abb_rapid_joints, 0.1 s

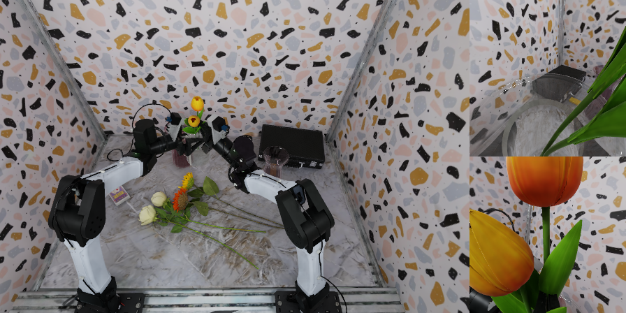R joints 33 112 75 59 -18 -1, 455 39 368, 59 73 35, 73 -67 14, 2. L joints -14 112 79 24 45 6, 506 57 262, 51 -85 -9, -86 -52 0, 62. Camera -132 -60 888, 65 -2 -76, -1 -100 2
T_ROB_R: MoveAbsJ [32.9,112.1,75.1,58.8,-17.7,-1.1], vmax, fine, tool0;
T_ROB_R: g_MoveTo 2.0;
T_ROB_L: MoveAbsJ [-14.4,112.2,79.3,24.3,44.8,5.9], vmax, fine, tool0;
T_ROB_L: g_MoveTo 62.5;

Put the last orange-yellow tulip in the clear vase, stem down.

T_ROB_R: MoveAbsJ [33.3,113.6,74.5,62.0,-17.3,-1.3], vmax, fine, tool0;
T_ROB_R: g_MoveTo 0.0;
T_ROB_L: g_MoveTo 22.6;
